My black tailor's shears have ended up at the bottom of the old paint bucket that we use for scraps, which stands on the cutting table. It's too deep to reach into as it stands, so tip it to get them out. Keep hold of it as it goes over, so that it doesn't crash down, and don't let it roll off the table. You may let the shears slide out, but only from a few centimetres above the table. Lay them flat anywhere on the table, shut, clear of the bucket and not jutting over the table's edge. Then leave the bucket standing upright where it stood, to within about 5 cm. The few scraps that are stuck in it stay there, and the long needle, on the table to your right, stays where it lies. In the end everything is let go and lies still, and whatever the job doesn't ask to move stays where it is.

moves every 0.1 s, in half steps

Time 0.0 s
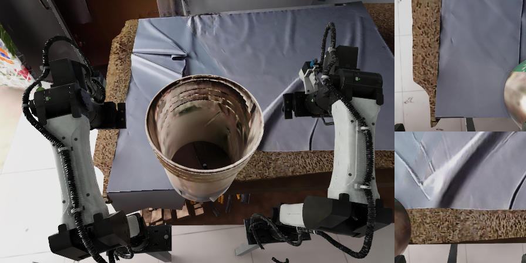C558 R576639356499590545600499504095 L436637344497589546600500507094

R496472502512492503491
R492444503525482506491
R476418506535472507486
R465394509543466510490
R439386511545456510487
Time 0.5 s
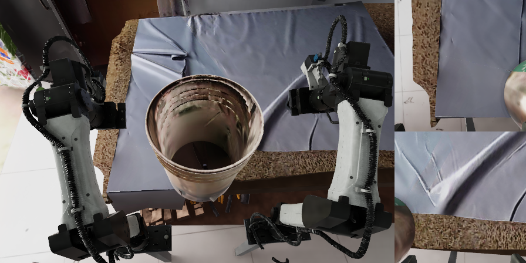C558 R575631358492584553599501513075 L436637344497589546600500507094

R423390510543452510492
R408406508535450511490
R398422508527450510494
R412442507519458508500
R413460511511462509495
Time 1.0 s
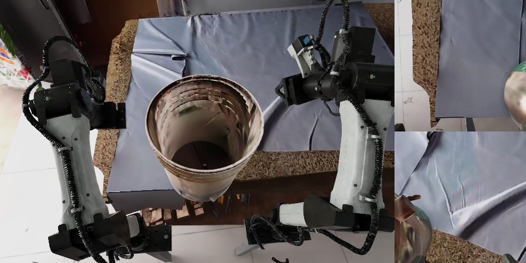C558 R561618360474574563593500538062 L436637344497589546600500507094

R413468511507464507495
R402468510505462508500
R400470508502464506500
R402476504500466506500
R408482504498468504500
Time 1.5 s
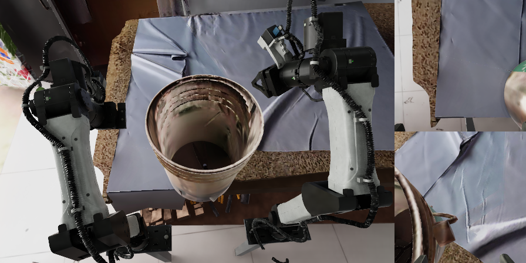C558 R542614364459572556581500558059 L436637344497589546600500507094

R434486499498478504500
R446488498496482504500
R453490494496484504500
R453488494496486504500
R457492493496486504500
